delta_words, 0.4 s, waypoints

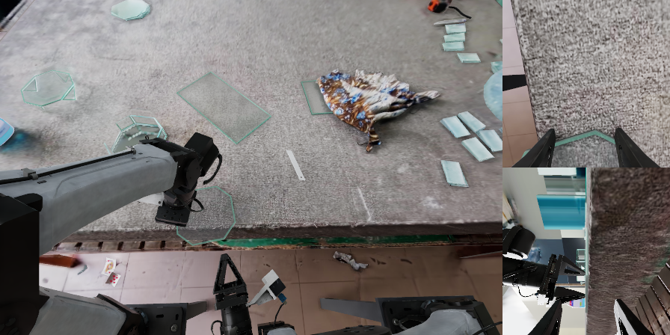R -52 562 62, -23 0 97, 2 100 0, 51. L -185 549 184, -33 94 4, 10 0 100, 61. Camera 563, 1 88 48, 100 -1 0

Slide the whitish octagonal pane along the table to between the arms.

R right 0 tipaway 0 close 1 L right 24 down 1 near 5 tipnear 1 ccw 1 tipright 2 close 1
